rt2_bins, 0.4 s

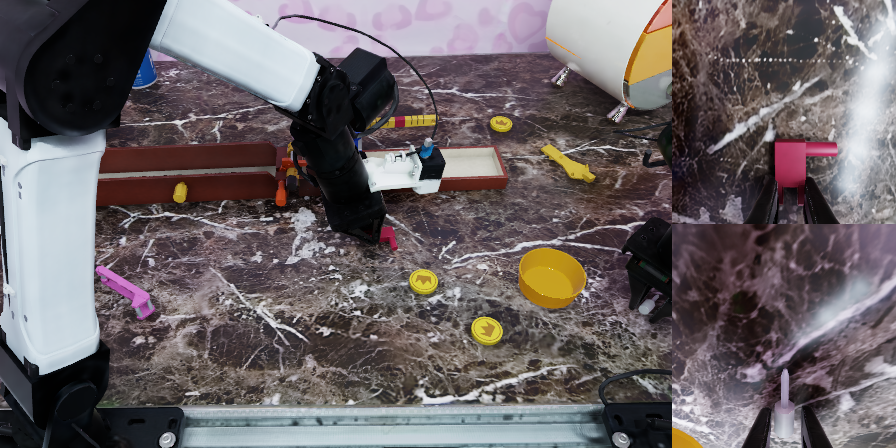R 153 -298 14, 3 5 -100, -76 -65 -6, 18. L 276 12 16, 6 -32 -95, -98 -18 0, 18. Camera -219 45 540, 70 1 -72, 0 -100 -2

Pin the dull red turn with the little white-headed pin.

0 128 128 128 128 128 128 223 128 128 128 128 128 128 223
